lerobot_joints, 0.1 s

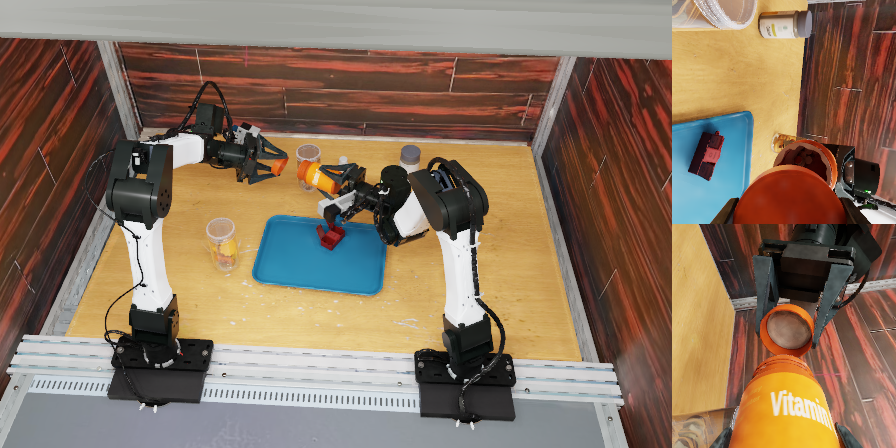R joints 26 114 46 72 -38 -81, 383 0 180, 43 90 4, 9 -8 99, 54. L joints -7 106 74 -16 61 -45, 416 108 192, 21 -91 -36, 7 -36 93, 53. Camera -606 -72 1093, 68 3 -73, 5 -100 1
{"right_j1.pos": 26.2, "right_j2.pos": 114.0, "right_j3.pos": 45.7, "right_j4.pos": 71.7, "right_j5.pos": -37.8, "right_j6.pos": -81.3, "right_grip.pos": 58, "left_j1.pos": -7.3, "left_j2.pos": 106.3, "left_j3.pos": 73.8, "left_j4.pos": -15.7, "left_j5.pos": 61.0, "left_j6.pos": -44.7, "left_grip.pos": 57}

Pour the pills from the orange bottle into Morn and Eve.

{"right_j1.pos": 27.2, "right_j2.pos": 108.5, "right_j3.pos": 36.6, "right_j4.pos": 71.3, "right_j5.pos": -33.3, "right_j6.pos": -84.7, "right_grip.pos": 47, "left_j1.pos": -9.3, "left_j2.pos": 104.5, "left_j3.pos": 73.5, "left_j4.pos": -19.7, "left_j5.pos": 54.4, "left_j6.pos": -32.9, "left_grip.pos": 46}
